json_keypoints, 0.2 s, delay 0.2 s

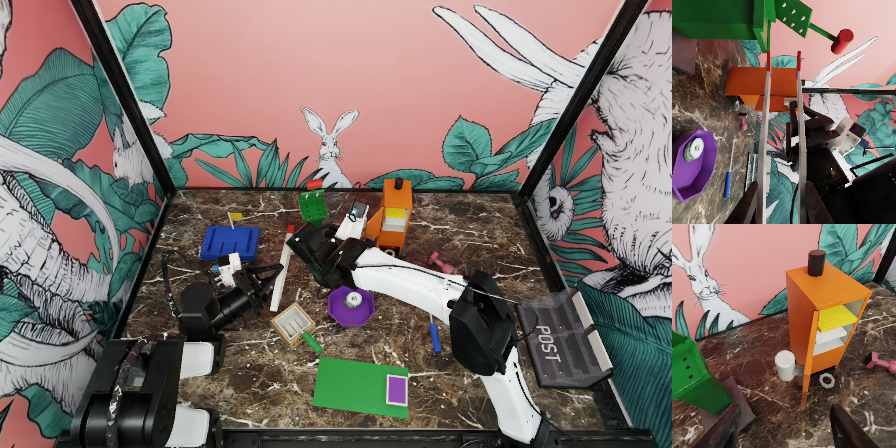R 416 7 198, 85 -35 -40, -41 -91 -8, 64. L 314 179 184, 67 -74 -2, 3 0 100, 32. Camera -129 65 887, 64 -1 -77, 0 -100 2
{"right": {"points": [313.9, 48.8, 246.2, 433.0, 45.2, 201.8, 398.4, -31.1, 194.8]}, "left": {"points": [233.5, 268.6, 186.1, 314.5, 179.4, 209.8, 313.0, 179.3, 158.3]}}

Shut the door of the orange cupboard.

{"right": {"points": [307.8, 46.2, 239.9, 426.3, 36.0, 194.6, 389.1, -40.4, 194.2]}, "left": {"points": [235.9, 269.4, 188.7, 314.9, 178.7, 212.7, 314.3, 178.7, 162.6]}}
